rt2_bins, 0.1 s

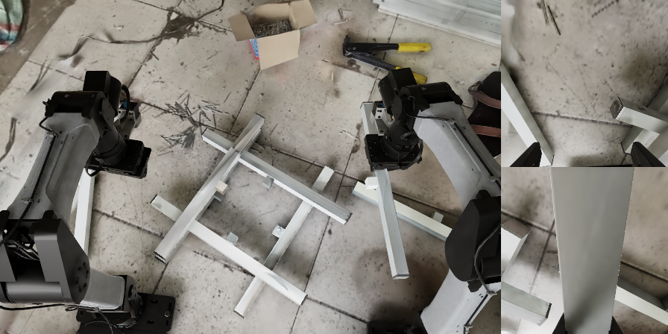R 345 -202 111, -6 2 -100, 16 -99 -3, 24. L 268 331 138, 0 0 -100, -8 -100 0, 73. Camera -21 38 921, 38 4 -92, 11 -99 0

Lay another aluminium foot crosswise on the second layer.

0 117 148 128 128 128 114 255 130 147 128 128 127 138 57
